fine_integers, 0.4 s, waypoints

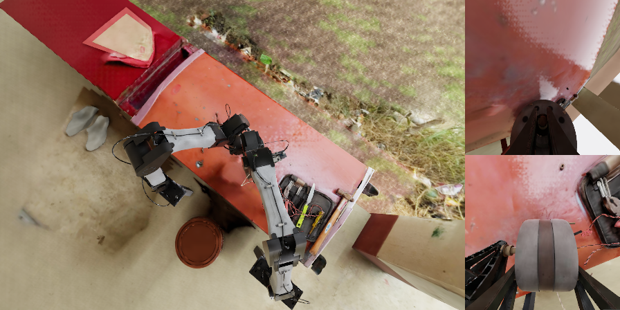R 307 30 99, 19 -6 -98, -51 -86 -4, 74. L 359 100 53, 31 -56 -77, 69 -43 58, 15. Camera 124 16 894, 19 15 -97, 63 -78 0
30725,2964,9898,30035,-8230,3146,7448,35916,10009,5341,22007,10883,388,1545

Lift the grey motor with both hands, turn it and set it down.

32155,3015,13573,30353,-8124,4710,3438,37535,9859,9447,21374,10280,1470,0
